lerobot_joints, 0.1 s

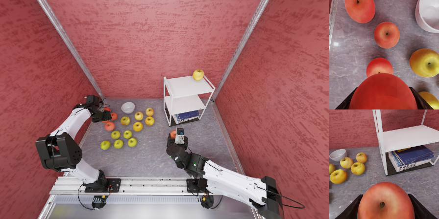R joints 63 54 36 -17 51 34, 238 -132 207, 93 9 -35, 6 -99 -9, 68. L joints 10 99 84 -52 -1 -3, 399 378 142, 37 9 -93, 23 -97 0, 66. Camera -52 -62 799, 64 -1 -77, 0 -100 1
{"right_j1.pos": 62.7, "right_j2.pos": 53.9, "right_j3.pos": 36.1, "right_j4.pos": -16.6, "right_j5.pos": 51.4, "right_j6.pos": 34.2, "right_grip.pos": 74, "left_j1.pos": 9.7, "left_j2.pos": 98.9, "left_j3.pos": 83.6, "left_j4.pos": -52.3, "left_j5.pos": -1.2, "left_j6.pos": -3.1, "left_grip.pos": 73}

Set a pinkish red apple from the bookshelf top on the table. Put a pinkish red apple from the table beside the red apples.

{"right_j1.pos": 66.1, "right_j2.pos": 61.8, "right_j3.pos": 30.9, "right_j4.pos": -9.8, "right_j5.pos": 59.1, "right_j6.pos": 42.4, "right_grip.pos": 29, "left_j1.pos": 14.6, "left_j2.pos": 105.4, "left_j3.pos": 87.9, "left_j4.pos": -50.3, "left_j5.pos": -1.8, "left_j6.pos": -5.9, "left_grip.pos": 29}
